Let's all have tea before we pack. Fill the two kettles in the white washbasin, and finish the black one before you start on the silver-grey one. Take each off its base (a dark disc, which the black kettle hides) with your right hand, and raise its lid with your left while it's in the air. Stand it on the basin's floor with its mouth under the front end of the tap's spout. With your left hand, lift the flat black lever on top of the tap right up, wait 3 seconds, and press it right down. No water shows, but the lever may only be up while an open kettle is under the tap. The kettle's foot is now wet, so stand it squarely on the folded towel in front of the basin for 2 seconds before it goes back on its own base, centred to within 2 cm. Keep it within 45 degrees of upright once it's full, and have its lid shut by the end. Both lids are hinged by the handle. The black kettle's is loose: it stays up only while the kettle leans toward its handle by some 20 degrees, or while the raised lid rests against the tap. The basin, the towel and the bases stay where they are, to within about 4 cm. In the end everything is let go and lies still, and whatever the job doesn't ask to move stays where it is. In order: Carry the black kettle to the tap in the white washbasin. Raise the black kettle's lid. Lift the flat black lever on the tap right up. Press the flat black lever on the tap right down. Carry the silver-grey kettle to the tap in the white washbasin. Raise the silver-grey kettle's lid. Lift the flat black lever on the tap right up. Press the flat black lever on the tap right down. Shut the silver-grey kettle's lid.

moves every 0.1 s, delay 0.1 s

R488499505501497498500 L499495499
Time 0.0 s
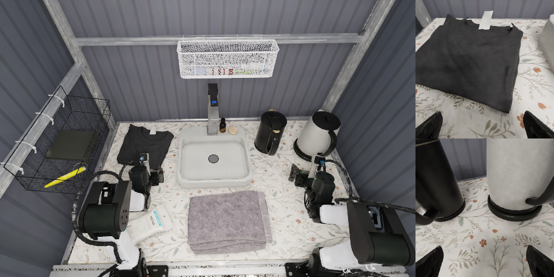C550 R600699380510533594598512486094 L431713385487547587599504512093

R475499509501494497500 L498491497499502500500
R464498514502492495500 L498488497
R459492519504491494500 L499483498
R460484524507491493500 L498482499501502500500
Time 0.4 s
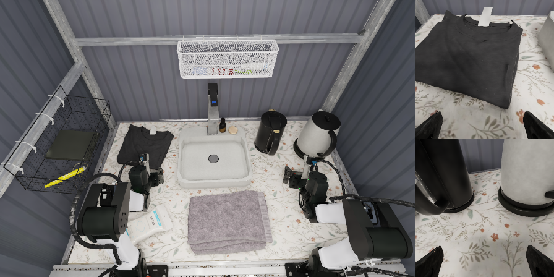C550 R592703380504537593599510492094 L432712384488549586599503512093

R475480521508495495500 L498487499
R476480522509495496500 L497487499500503500500
R473483523508495496500 L497485500501503501500
R467484525508493495500 L498482501501503501500
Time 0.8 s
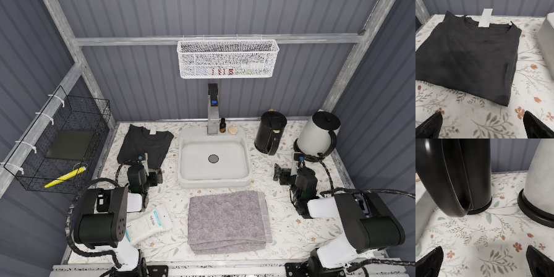C550 R582702385497535594600505501094 L431711382490551585599502511093

R468483531508492496495 L498477501502504501500
R473483536507493498495 L497473500502504501500
R474484538507495499495 L496470499501505501500
R471486536506495500495 L496470499501505501500
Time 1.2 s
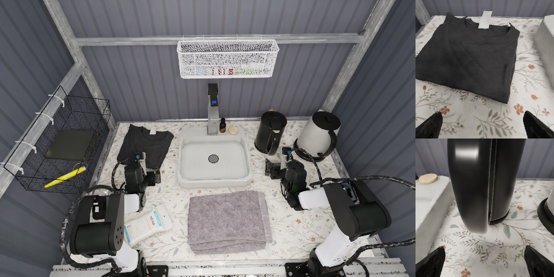C550 R573701393491533594600501509089 L430707381492552585600501509093

R467490524504497500495 L497473499500506501500
R466492516503499500495 L498476497499506501500
R466493510502502500495 L499478496499506501500
R468495510501504500495 L499477496499506501500
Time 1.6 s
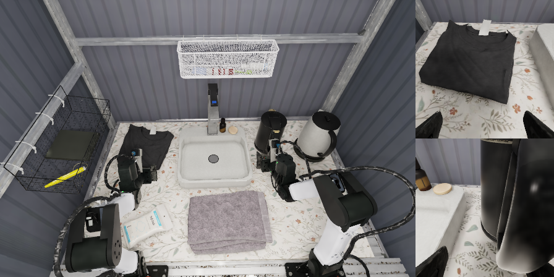C550 R563699400487530595599500513083 L429701380494553585600501506093

R469496511501504501495 L499478498500505501500
R470496513501504501495 L499479499500504501500
R473496514501504501495 L499481499501504501500
R475496514501504501495 L499481499501504501500
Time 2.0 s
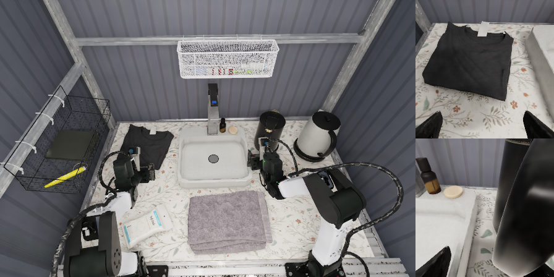C550 R553699403490530595599499511076 L428697379497555584600500503093

R488494505501499502495 L498480499502504501500
R500493495501494502495 L499479500502504501500
R513489485501486502495 L499479501502504502500
R518484478502479502495 L499480501502504502500
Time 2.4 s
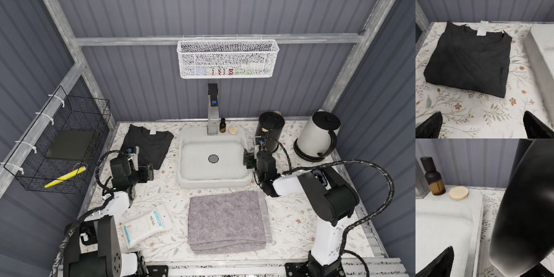C550 R550701403489532594599498512070 L428695378499556583600500502093

R518471484506475504495 L499480501503503502500
R510465491510472505495 L499480500503503501500
R503466494511469505495 L499480501503503501500
R500470493510468505495 L499480502504503502500
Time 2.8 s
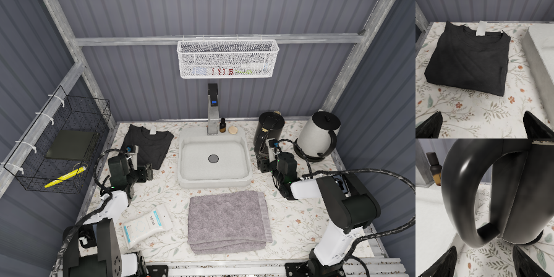C550 R561699399472533590596501529063 L427694377500557582600499500093

R494473492509474504495 L499482502504503502500
R492473492510476503495 L499483502504503502500
R492472493510478503495 L499483502504502502500
R495472494510480503500 L499482503504502502500
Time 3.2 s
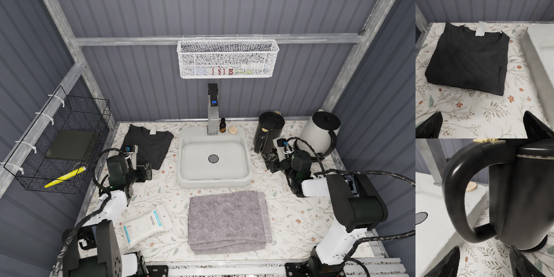C550 R564697398453529583588504548056 L427693377501558582600499499093

R500472497510483502500 L499481503504502502500
R497474499509487502500 L499481504504502502500
R496476499508487501500 L499481503504502502500
R497479499507487501500 L499482503504502502500
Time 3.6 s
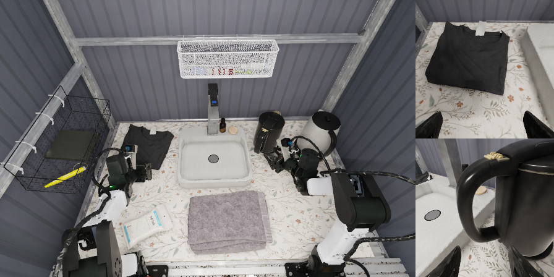C550 R565694396442525578581505559054 L427693377501558581600499499093

R501479500507487501500 L499482503505502502500
R501483499506489501500 L499482503505502502500
R498488498504491501500 L498482503505502502500
R496492498502493501500 L499484503504502501500
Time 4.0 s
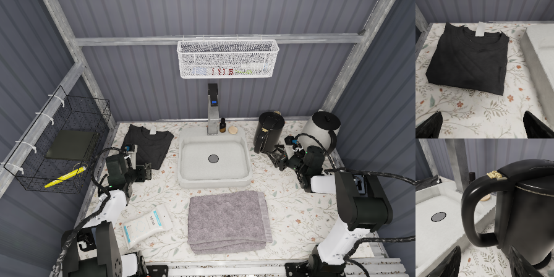C550 R566690397436520574576502565054 L427691377501557582600500499093

R496493499501495501500 L500490503503502501500
R497494501501496501500 L501498501
R498494501501497500500 L501502499
R499494502502497500500 L500502499
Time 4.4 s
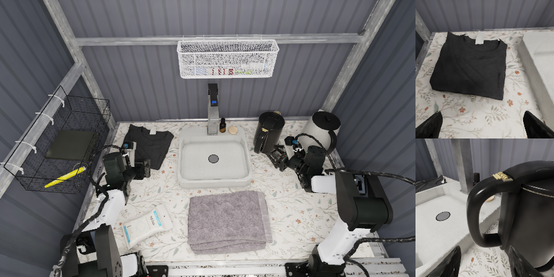C550 R566690396433520572574502568054 L427687378502554584600501497093

R499495502 L500502499
R500498501 L499502499
L499502499
L500502499
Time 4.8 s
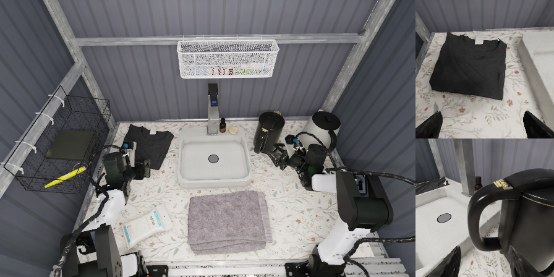C550 R565688396432518571572501569054 L427687378502554584600501497093

L500502499
L500502500
L501502500
L501502500
hold
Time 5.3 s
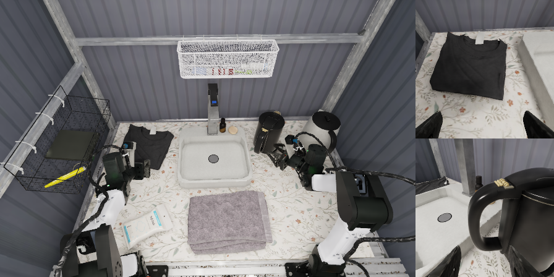C550 R565688396431518570572501570054 L427687378502554584600501497093

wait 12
R497501501500497500500
R494503502500493500500
R490505503499487500500
R486507501499482500500
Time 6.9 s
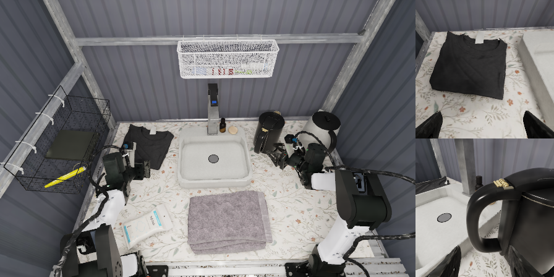C550 R565689398430518569570501571054 L427688377502554584600501497093

R479508503499483500500
R473509504499485501500
R468510507498490501500
R465509508498492501500
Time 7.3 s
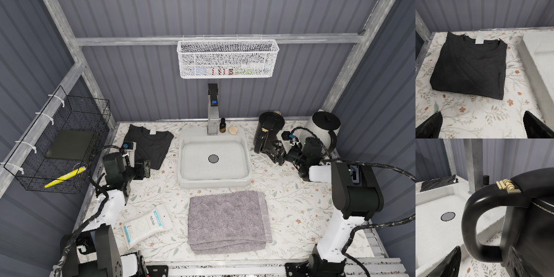C550 R561691402422518560561500579054 L427688377502554584600501497093

R473505504499495501500
R479504506
R484503508
R484502510
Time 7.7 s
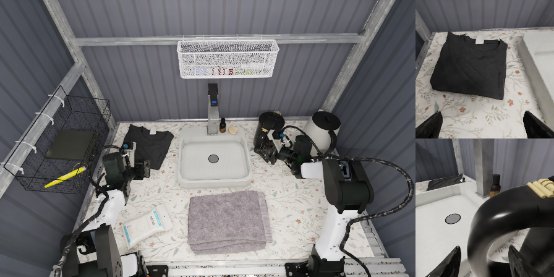C550 R553693404418519555556501583054 L427688378502554584600501497093

R488500506
R493498503
R497497502
R497497502
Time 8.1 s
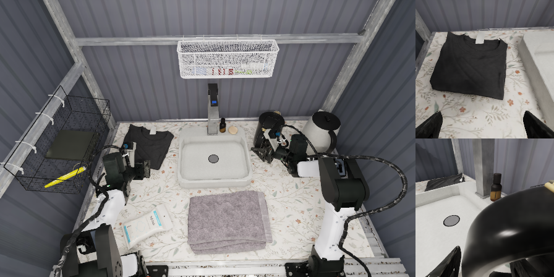C550 R551694406418519555556502583054 L427688378502554584600501497093

R497497501
R496497501
R496497501501500500460
R497498500500500500460
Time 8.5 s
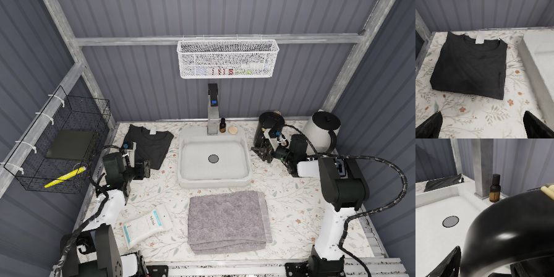C550 R550694406419519555556502583045 L427688378502554584600501497093

R498499500500500500466
R501499500500500500482
R501500500500500500483
R501499500500500500483
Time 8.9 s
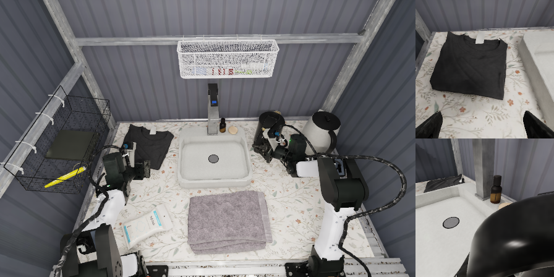C550 R550693406419518555556501583019 L427688378502554584600501497093

R500495501503500500490
R500489502505500500490
R500484503508499500490
R500480504511499499490
R500480504511499499490
R500480504511499499490
R500480504510499500490
R500480504510499500490
R500480504510499500490
R500480504510499499490
R500480504510499500490
R500481504510499500490
R500481503510499500490
R499482503510499499490
R499482503510499499490
R499483503509499499490
R500485502509499499490
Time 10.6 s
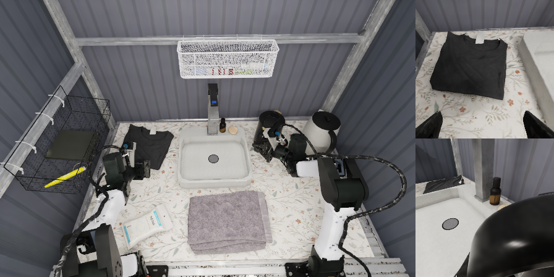C550 R550692407419517556556500583019 L427688378502554584600501497093

R500488500507499499490
R499492499504499499490
R499494499
R500495499
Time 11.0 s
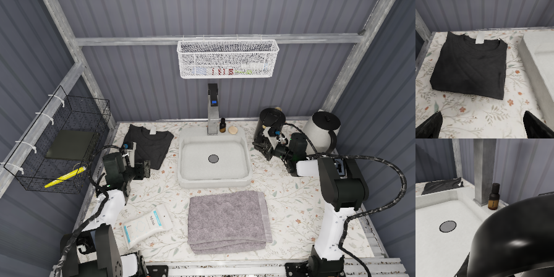C550 R550690407418515556556495583019 L427688378502554584600501497093

R500495499
R500495499
R500495499
R500495500
R500496500
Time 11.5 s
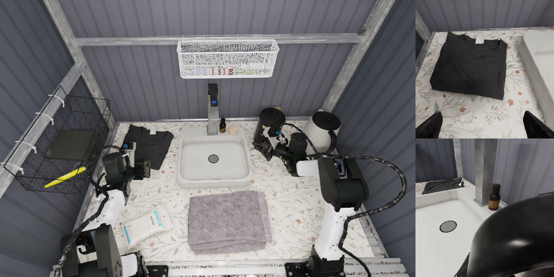C550 R549690407418515556555494583019 L427688378502554584600501497093

R500498500
hold
R500502500
R500502500
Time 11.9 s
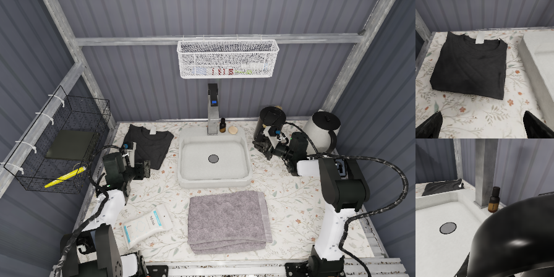C550 R549688407418514556555493583019 L427688378502554584600501497093

R500502500
R500496496494500500490 L505489494
R500490492488500500490 L510478489499499500500
R499469485488499501490 L518460480
R497451481489498501490 L524442475499499500500
R489449467496493501490 L526431472
